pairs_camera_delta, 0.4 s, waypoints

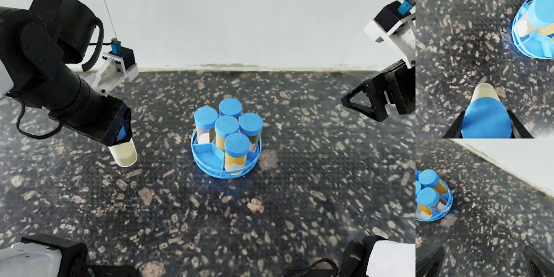R 273 -84 492, -37 0 93, 83 -45 33, 94. L -160 -12 496, 18 34 92, 89 34 -30, 48. Camera 547, -1 -59 -81

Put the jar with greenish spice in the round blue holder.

R: position x=+0 y=+0 z=+0 rotation rx=-0.1 ry=-0.1 rz=+0.0 | L: position x=+154 y=-23 z=+5 rotation rx=+1.8 ry=+11.4 rz=+17.2 grip=-44
